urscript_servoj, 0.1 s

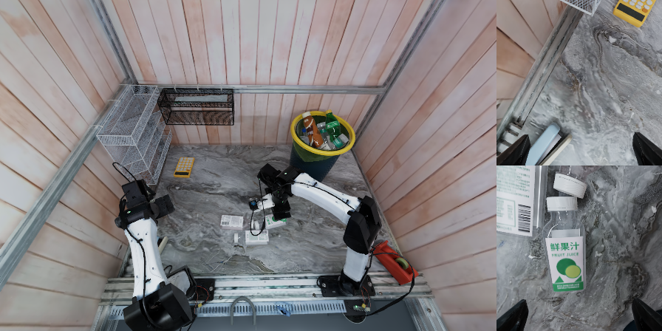R joints 45 109 96 -73 1 -58, 270 -43 124, 6 4 -100, 97 22 7, 90. L joints 28 62 57 -54 1 1, 243 428 181, 48 23 -85, 45 -89 2, 90. Camera -110 87 895, 62 -2 -78, -3 -100 1
servoj([0.7887, 1.9058, 1.6737, -1.2685, 0.0162, -1.0140]) # right
rq_move(3) # right
servoj([0.4843, 1.0734, 1.0025, -0.9401, 0.0139, 0.0151]) # left
rq_move(2) # left

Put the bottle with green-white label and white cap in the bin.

servoj([0.8009, 1.9281, 1.6991, -1.3642, 0.0193, -1.0474]) # right
rq_move(0) # right
rq_move(0) # left
